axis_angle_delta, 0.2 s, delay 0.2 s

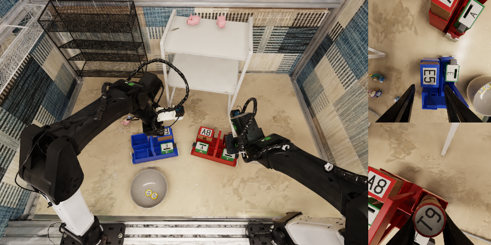R 315 -181 81, 51 8 -85, 17 -98 1, 43. L 349 97 124, 8 -26 -96, -98 -19 -3, 52. Camera -2 0 744, 52 1 -86, 0 -100 -1

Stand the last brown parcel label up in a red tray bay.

right position: 0.2 0.3 -0.9; rotation: 0.38 0.32 0.86 1.8; gripper: 3.2
left position: 0.0 0.0 0.0; rotation: -0.36 -0.93 -0.06 0.1; gripper: 5.1
